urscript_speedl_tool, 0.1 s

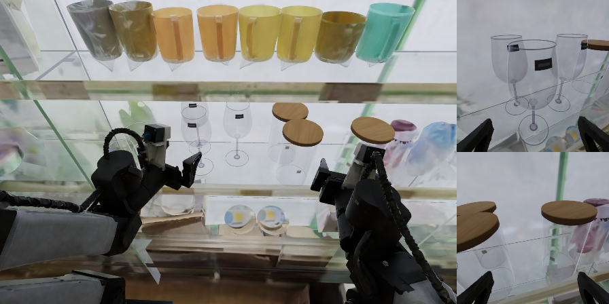R 252 391 350, 25 11 96, 96 5 -26, 93. L -120 394 415, 44 9 89, 89 0 -45, 93. Camera 513, -1 69 72, 100 1 0

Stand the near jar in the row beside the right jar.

speedl(in_tool([-0.012, -0.059, -0.005, 0.25, -0.05, -0.06]), a=5) # right
rq_move(0) # right
speedl(in_tool([0.000, 0.000, 0.000, 0.00, 0.00, 0.00]), a=5) # left
rq_move(0) # left
